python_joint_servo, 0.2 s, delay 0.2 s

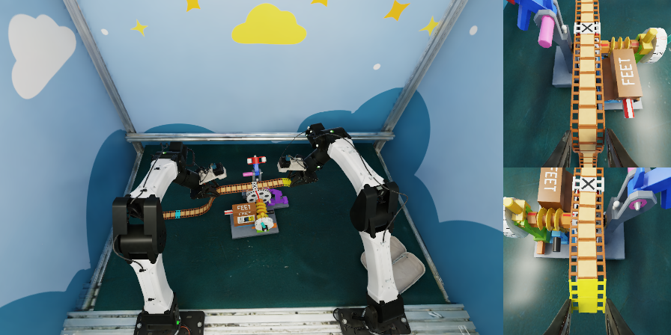R joints 20 134 130 -80 -34 -82, 434 -91 150, -7 55 -83, 99 15 2, 34. L joints -1 112 91 -59 43 80, 398 183 146, 10 -69 -71, -99 -12 -2, 34. Camera -112 78 906, 63 -3 -78, -2 -100 2
right.servo_j([0.341, 2.339, 2.277, -1.397, -0.585, -1.435])
right.gripper.move(0.034)
left.servo_j([-0.009, 1.953, 1.584, -1.023, 0.744, 1.392])
left.gripper.move(0.034)

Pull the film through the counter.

right.servo_j([0.333, 2.348, 2.264, -1.370, -0.579, -1.441])
right.gripper.move(0.000)
left.servo_j([-0.016, 1.962, 1.573, -0.989, 0.742, 1.381])
left.gripper.move(0.000)
